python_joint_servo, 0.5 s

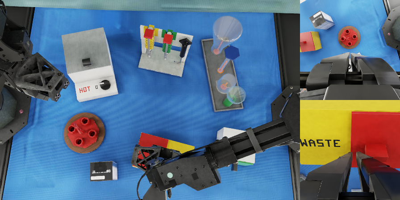R joints 22 28 -6 -12 78 -52, -123 -37 84, 25 -6 -97, 22 98 0, 4. L joints 9 -25 22 -15 93 121, -22 228 270, -25 -4 -97, 37 92 -13, 0. Camera -180 4 819, 27 0 -96, 3 -100 1
right.servo_j([0.389, 0.495, -0.112, -0.217, 1.353, -0.907])
right.gripper.move(0.004)
left.servo_j([0.158, -0.443, 0.392, -0.262, 1.621, 2.108])
left.gripper.move(0.000)

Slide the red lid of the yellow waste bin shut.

right.servo_j([0.395, 0.270, 0.026, -0.195, 1.369, -0.905])
